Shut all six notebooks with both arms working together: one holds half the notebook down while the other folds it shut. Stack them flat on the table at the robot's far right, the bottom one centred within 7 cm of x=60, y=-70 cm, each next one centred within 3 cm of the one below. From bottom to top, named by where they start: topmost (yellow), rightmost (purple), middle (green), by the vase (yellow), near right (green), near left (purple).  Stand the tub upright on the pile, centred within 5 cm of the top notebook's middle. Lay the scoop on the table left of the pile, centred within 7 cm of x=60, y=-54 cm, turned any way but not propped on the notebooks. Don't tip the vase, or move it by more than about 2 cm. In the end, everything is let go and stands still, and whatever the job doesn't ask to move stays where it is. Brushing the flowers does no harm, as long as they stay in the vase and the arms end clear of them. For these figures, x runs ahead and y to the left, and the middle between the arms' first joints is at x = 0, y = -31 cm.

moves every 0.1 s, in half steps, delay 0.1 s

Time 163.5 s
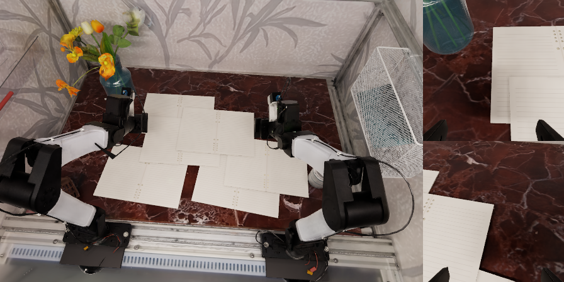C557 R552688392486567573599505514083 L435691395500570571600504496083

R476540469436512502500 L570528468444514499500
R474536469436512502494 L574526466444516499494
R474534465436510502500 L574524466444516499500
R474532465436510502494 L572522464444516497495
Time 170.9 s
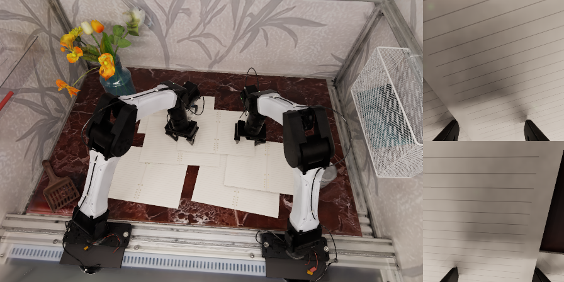C557 R536712384491600502599510494068 L480711383510599491593488466062

R478516495494498506500 L528506506504502492500
R478516495496498506500 L528504506504502492500
R478516495496498506500 L528504506504502492500
R478516495496498506500 L528504506504502492500
R478516495496498506500 L526504506503502490500
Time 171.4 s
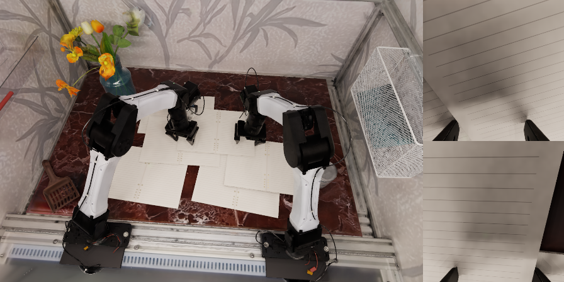C557 R536712384491600502599509493068 L480711384509599491593488466062

R478516495496498506500 L526504506503502490500
R478516495496498506500 L526504506503502490500
R478516495496498506500 L526504506503502490500
R478516495496498506500 L526504506503502490500
R478516495496498506500 L526504506503502490500
R478516495496498506500 L526504506503502490500
R478518497496498506500 L528496502503502490500
R478518497496498506500 L530490500503504488500
R478518497496498506500 L530482500503504488500
R478518497496498506500 L530474498503504488500
R476518497496498506500 L532464498503504488500
R476518497496498506500 L532456498501504488500
R478518497496498506500 L532452498501504488500
R476518497496498506500 L534450500503504488500
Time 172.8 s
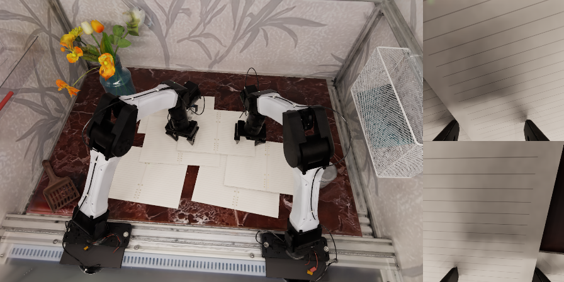C557 R537712384491600502599509493068 L480710383509599490593488466062

R476518497496496506500 L534452498503504488500
R476518497496496506500 L534452498503504488500
R476518497496496508500 L534456498503502488500
R474518498496496508500 L534456498503502488500
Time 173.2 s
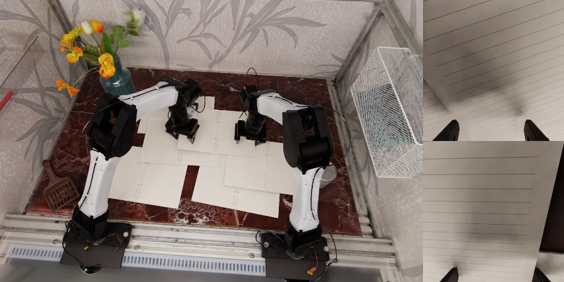C557 R537712384491600502599509493068 L480707383508599490593489466062

R474518498496496508500 L534454498503504488500
R474518498496496508500 L534456498503504486500
R474518498496496508500 L534462498503504486500
R474518498496496508500 L534468498505504486500
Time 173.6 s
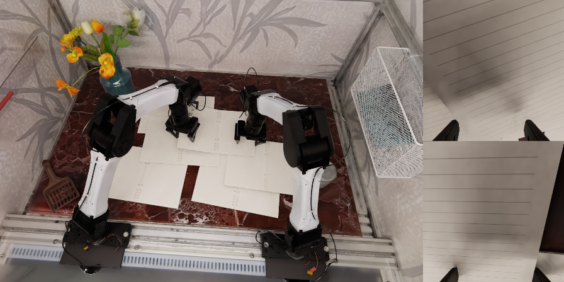C557 R537712384492600502599509493068 L480705383508599489594489467062

R474518498496496508500 L532468498505504486500
R474518498496496508500 L532468498505504486500
R474518498496496508500 L534468498505504486500
R474518498496496508500 L532470498503504486500
R474518498496496508500 L530470500503504486500
R472518498497496510500 L528470500505502486500
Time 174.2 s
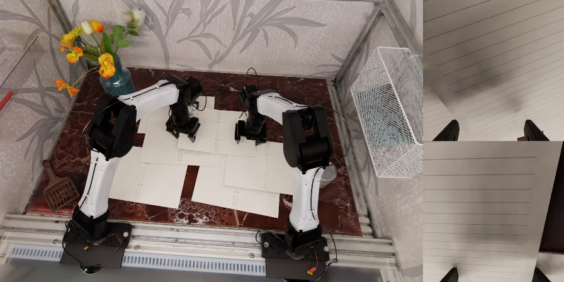C557 R537712384492600502599508493068 L481705383508599489594489466062

R472518498497496510500 L528472500505502486500
R470518498497496510500 L526474502505502488500
R470518496497496510500 L526476502503502488500
R470516498497496512500 L526476502503502488500
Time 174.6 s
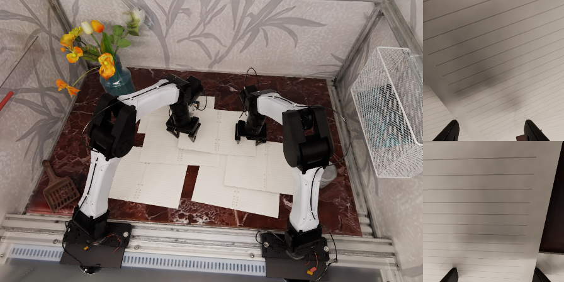C557 R537712384493600502599507493068 L481704383508599490593489466062

R470516496497496512500 L524476503503502488500
R468518496497496512500 L524480503503502488500
R468516498497496512500 L524480503503502488500
R468516496497496512500 L524480503503502488500
R468516496497496512500 L524480503503502488500
R468516496497496512500 L524480503503502488500
R468516496497496512500 L524480503503502488500
R468516498497496512500 L524482503503502488500
R468516496497496512500 L524482503503502488500
R468516496497496512500 L524482503503502488500
R468516496497496512500 L524482503503502488500
R468516498497496512500 L527480510515500485500
R468516496497496512500 L531478518527498482500
R468516496497496512500 L529478516533498480500
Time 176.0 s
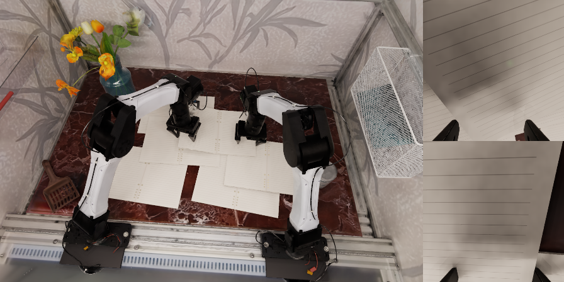C557 R538713384493600502600507493068 L481704383509599491594489466062

R468516498497496512500 L529478516537498480500
R468516496497496512500 L529482518537498480500
R468516496497496512500 L527486520535498480500
R466516496497496512500 L525486521535498480500
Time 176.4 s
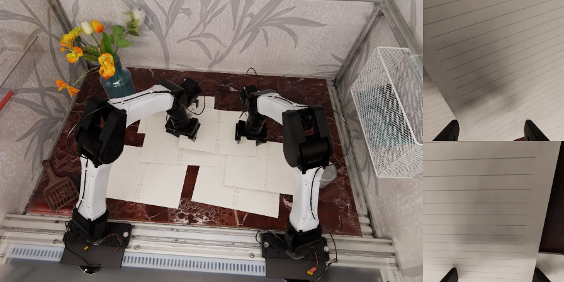C557 R538713384494600502600506493068 L482702382513599504593489466062

R468516496497496512500 L525486521535498480500
R468516496497496512500 L525484519535496480500
R468516496497496512500 L525482519535496480500
R466516496497496512500 L525482519535496480500
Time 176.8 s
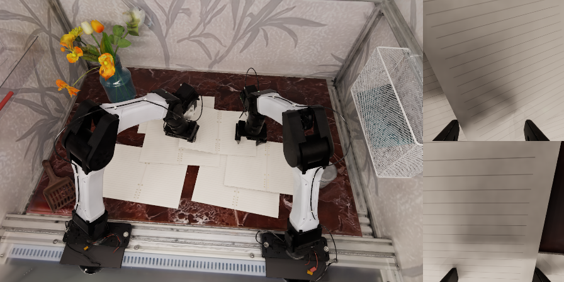C557 R538713384494600502600506493068 L482702382518597516593489466062

R466516496497496512500 L525482519535498480500
R468516496497496512500 L525482517535498480500
R468516496497496512500 L525480517535498480500
R466516496497496512500 L525478517535498480500
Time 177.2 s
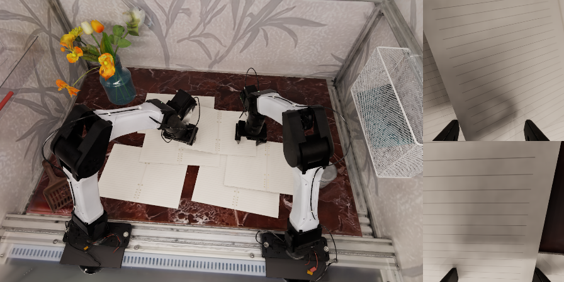C557 R538713384494600502600506493068 L482703382521593529593489466062

R466516496497496512500 L525478517535498478500
R466516496497496512500 L531480508523492481500
R468516496497496512500 L538480502511486481500
R468516496497496514500 L538478506505478484500
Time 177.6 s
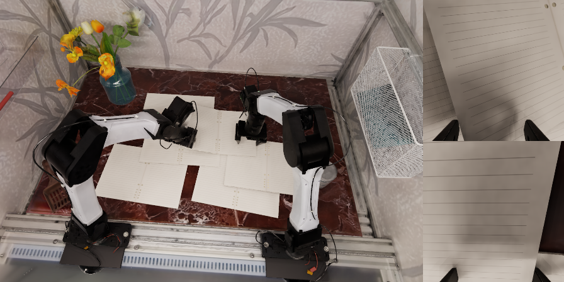C557 R538713384494600502600506493068 L482703382523589539594489468062

R466516496497496514500 L539480508505472484500
R466516496497496514500 L539478510503468486500
R466516496497498514500 L539482512501466486500
R466516496497498514500 L537486512499466486500
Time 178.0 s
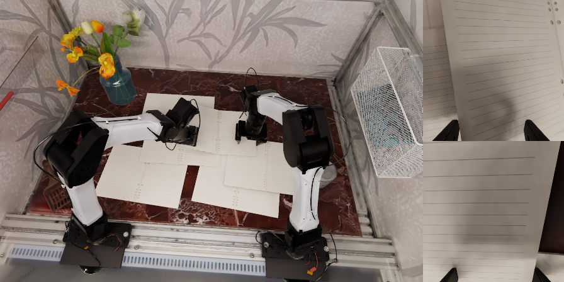C557 R538713384494600502600506493068 L483701383518588545598489482062

R466516496497498514500 L535494512499464486500
R466516496497496514500 L533494508499474488500
R466516496497496514500 L534492506499484488500
R464516496497498514500 L540482500499494486500
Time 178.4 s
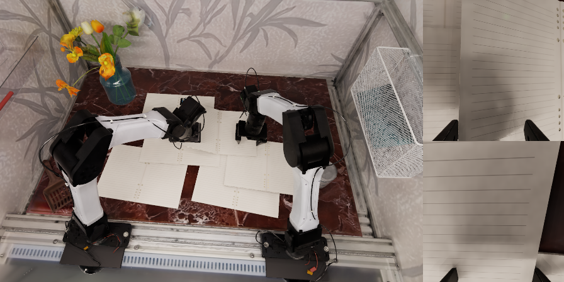C557 R538713384494600502600506493068 L484699384511588547599489497062

R464516496497498514500 L544474497499498484500
R464516496497498514500 L550466495497498482500
R464516496497498514500 L554460493497498478500
R466516496497498514500 L558456491497498476500
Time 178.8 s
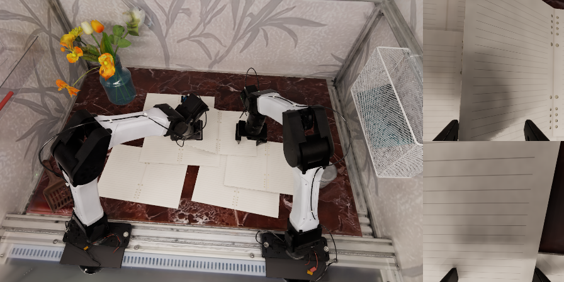C557 R538713384494600502600506493068 L486695384510588547599489499062

R468514496497498514500 L558456491497498476500
R468514496497498514500 L560456500500502466500
R468514496497498514500 L559460509504504458500
R476510495497498514500 L517476517504502466492
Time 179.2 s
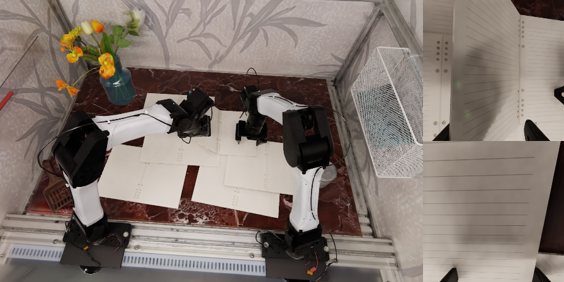C557 R538713384494600502600506493068 L497688382524586545597475495062

R484506495497498514500 L473486526505494476492
R490502495497498514500 L448494529503492482491
R498498494497498512500 L444498531503490484495
R508492494497496516495 L442502531503490484487
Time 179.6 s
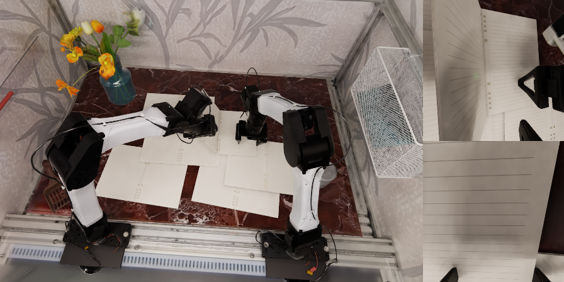C557 R538712384493600502599507493068 L502686381544580541589456489051

R516488495497496516495 L440506530505488486489
R520484495497496516500 L440510530505486488494
R520484497501496512500 L444508529506484494500
R520484497503496518500 L450504531506484500500
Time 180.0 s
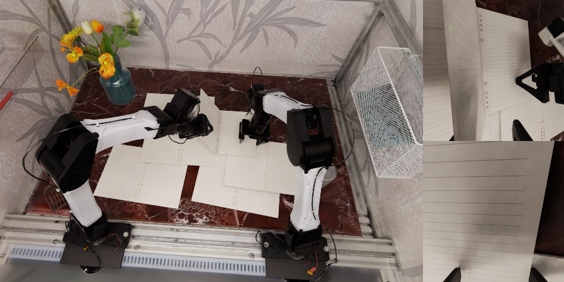C557 R539712384485599500599515493063 L500686381554574539583445488040

R524482495503496522500 L450502531504482504500
R526482496504498528500 L448504529504482508500
R522480497504498534500 L444506529505480510500
R516478495504496540500 L442508529505478512500
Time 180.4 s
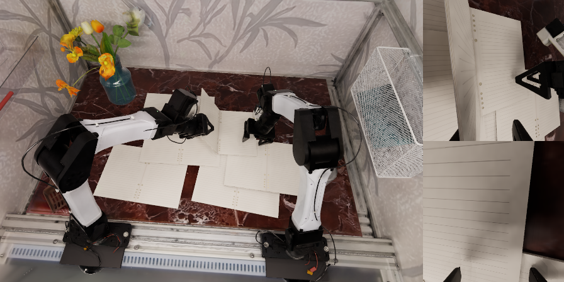C557 R541711384472596501596528492063 L501686382558572538580442487040

R508478494507496544500 L449508527505480512500
R502478494507496548500 L463508518503486510500
R498482494506494534500 L477510511502490508500
R498486494505494520500 L484510505500494506500
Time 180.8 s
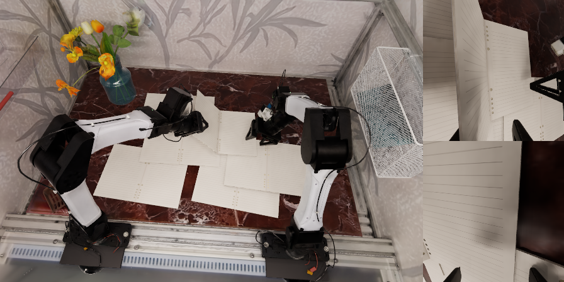C557 R543709385452588502587548492063 L496686384554572543582444491040

R494488494505494510500 L490506501500496506500
R494490496502496506500 L496502500
R496490496502496504500
R496490496
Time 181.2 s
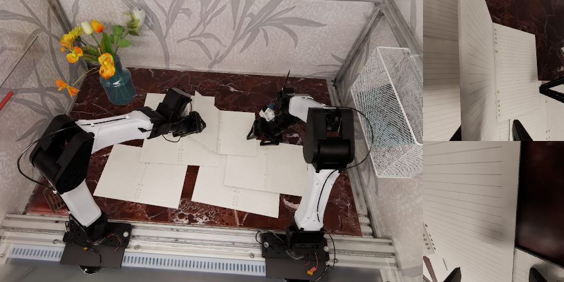C557 R544708384448586503585552493063 L494687385551574545584446493040

R496490496 L504498498
R498492496 L504498498
R500492498 L504496500
R500492498 L504496500
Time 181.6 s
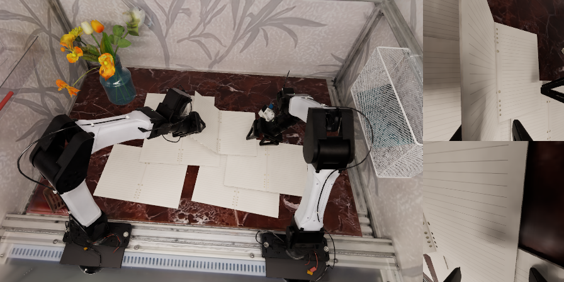C557 R543708384447585503585553494063 L494687385550574544584447493040

R500492498 L504496500
R500494500 L504496500
R502494500 L504496500
R502494500 L504496502
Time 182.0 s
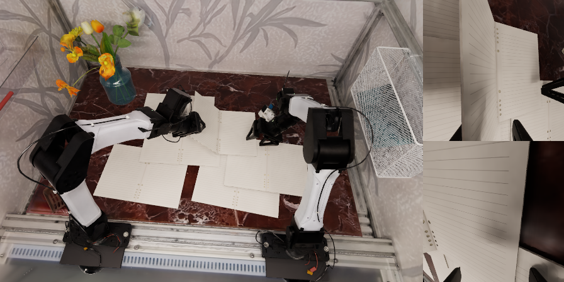C557 R543708384447585502584553494063 L494687385550574544584447493040

R502494502 L502496502
R500496502 L502496502
L502496502
L502496502
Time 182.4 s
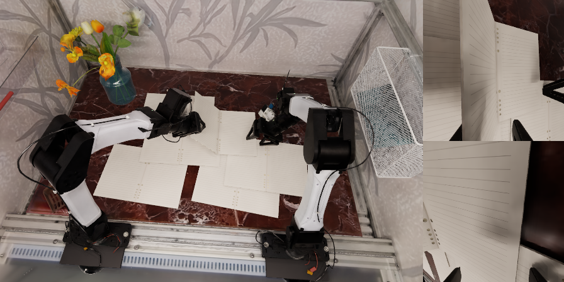C557 R543707384447585502584553494063 L494687385550574544584447493040

L502496502
R500500504 L502496508500496496490
R498500508500498500500 L503494514500492494490
R499502510 L503496512500492494476
R497502514500496500500 L503498510500494496481
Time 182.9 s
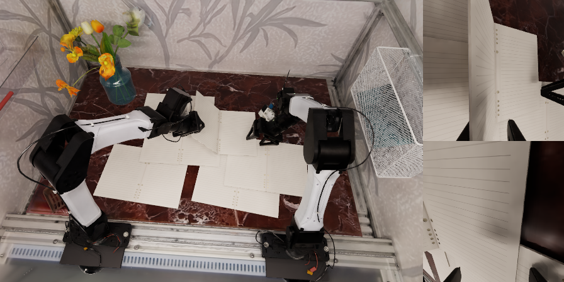C557 R543707384447585502584553494063 L494686385551574545584446495026

R497504516502494500500 L500500508502496498478
R495508516500492500500 L500500508502498498487
R496514508498494500500 L501490512496498498500
R496518504496496500500 L501480518490498501500
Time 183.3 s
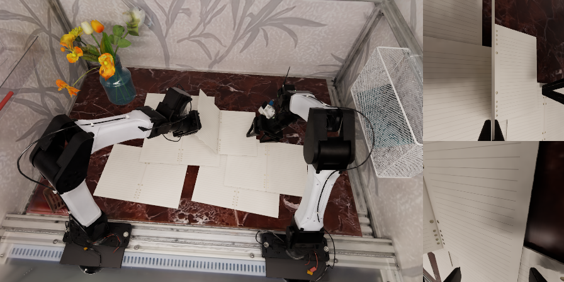C557 R543705386447585504585553497063 L494686385551574545583445496002

R496520500494496500500 L502474526484498501500
R496520500494496500500 L502482526478498501498
R496520502 L497510510478500503498
R496518500 L492530494480502505498
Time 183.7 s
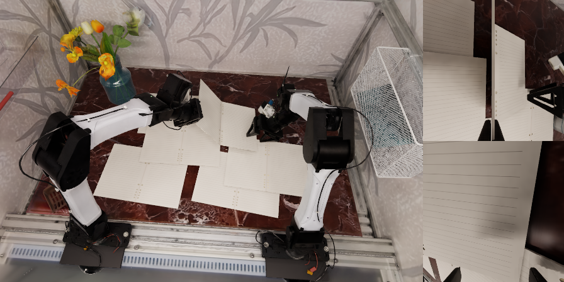C557 R543706386447585502585553497063 L495677391552573544582443498002

R488510501 L491538486484502505498
R478504501 L495534490488502505498
R472502504 L498530494490502503498
R472502506 L500528494490502503498
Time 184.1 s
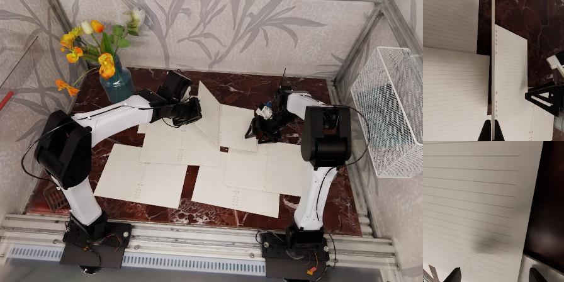C557 R541707385447585500585553498063 L494678390550576541583444501002

R476498507 L500524496492502502498
R478492507 L502514496
R479476509 L504508494502502498498
R479458509 L506506492508500498498
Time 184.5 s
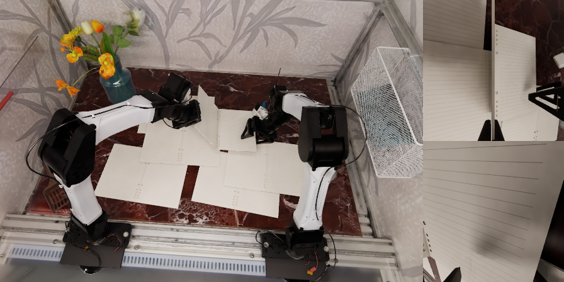C557 R538708385447585499585553498063 L493682390549579538584446503002

R475436510504504504500 L505512488514502495498
R470424508504504506500 L503512488520500495498
R472432504504502508500 L505508488516500497498
R468426502507502510500 L509506489514500499498
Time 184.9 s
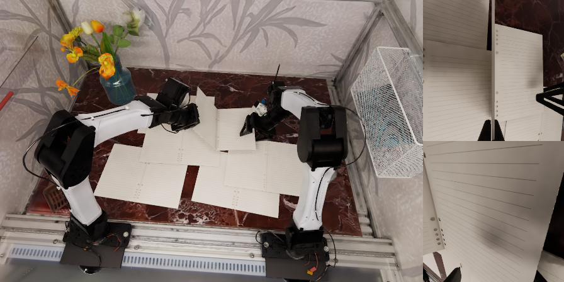C557 R536703386448585498585552496063 L492685389549577541584445501002

R464428500505502512500 L509504489512500499498
R462430500505502514500 L507506488512500497498
R464434498505500514500 L505506488510500497498
R474444498505502512500 L505502490508500500498
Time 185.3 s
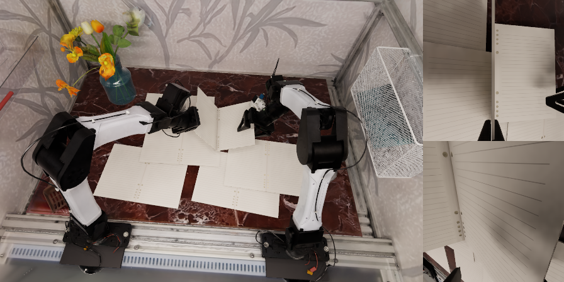C557 R533697387446584499584554497063 L493686388550574545583445499002

R480448499505502512494 L503500490
R480450501505504512494 L503500490
R480450503505504512500 L501498490
R478450503507504512500 L501498490
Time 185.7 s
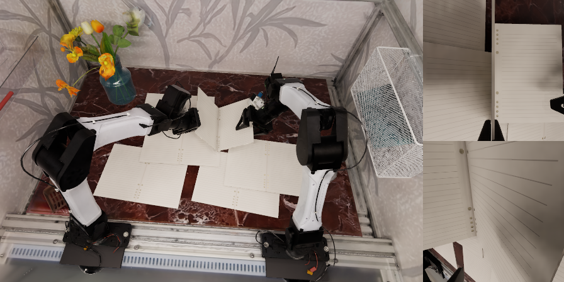C557 R531695386443582498582557497057 L493686388550573546583444498002

R478448503507502512500 L500498492
R482452503507502512500 L500498494
R486456505507502510481
R490464505506504508481
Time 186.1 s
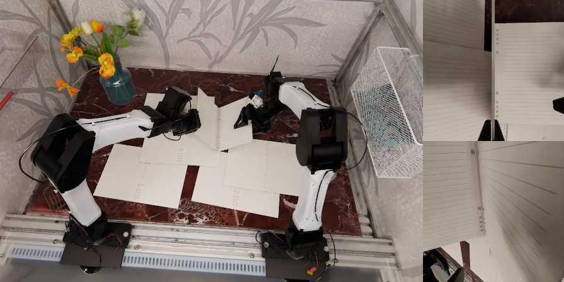C557 R529692386440580498580559496053 L493686387550573547583444498002

R492466504508504506490
R494468504508504506500
R494468504508502504500
R494472504506502504500
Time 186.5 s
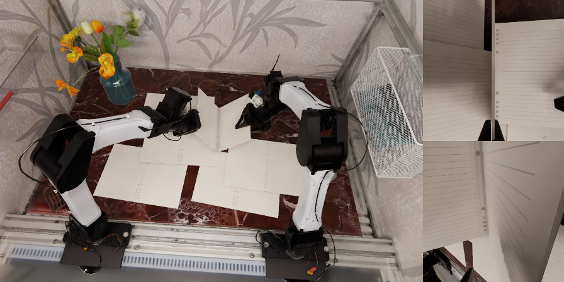C557 R528691386439579499579561496039 L494686387550573547583444497002

R496486502
R498496502
hold
hold
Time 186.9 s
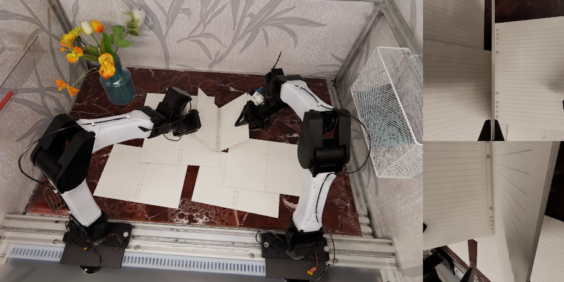C557 R528688386438579500579562497039 L494686387550573547583444497002

R500500502502500500462
R500500502502500500462
R500500502500500500484
hold
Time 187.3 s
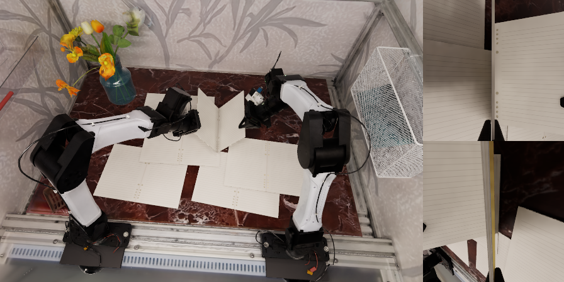C557 R528688386438579500579562498002 L493686387550573547583445497002

hold
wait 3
L502500502500502500517
L502500502500502500517
L502500502500500500513
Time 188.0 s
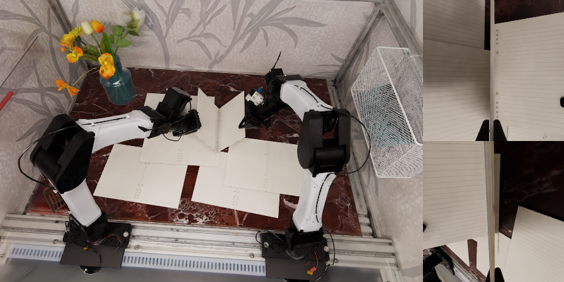C557 R528688386438579500579562496002 L493686387550573547583445497011

hold
hold
hold
L526482500500500498512
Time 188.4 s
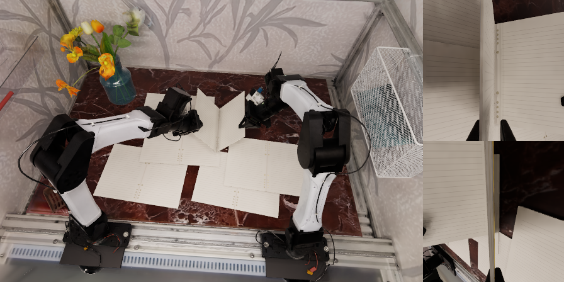C557 R528688386438579501579562495002 L493686387550573547584445496017

L550464499500500496512
L548466499500498496506
L558474499498498496500
L556492499494494498500
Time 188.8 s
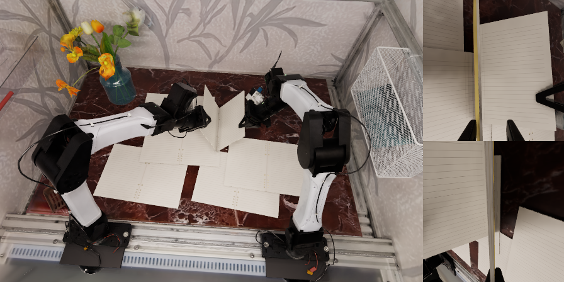C557 R528687387438579501578562496002 L500679386554570547581442492029

L542504502492492502500
L552504499492494500506
L552508501494492500506
L546512503494492500500
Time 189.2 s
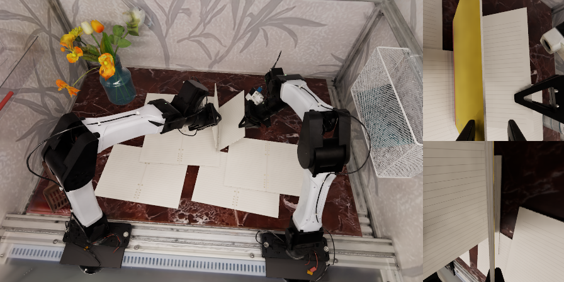C557 R528687387438579501579562497002 L509675386556569546580440493033

L546516501494492500500
L538520502494492502500
L536520506496492502500
L532522504496492502500
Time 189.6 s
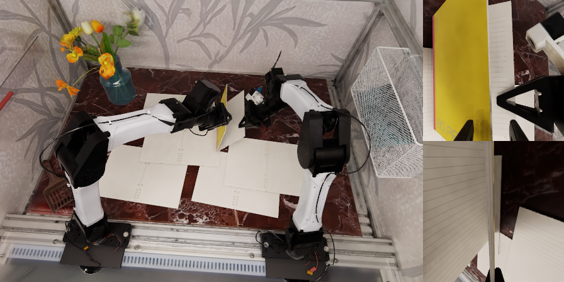C557 R528687387438579501579562497002 L517675385557568545578438493034

L526522504496492502500
L516520505496492502500
L512520505496494504500
L512520505496494504500
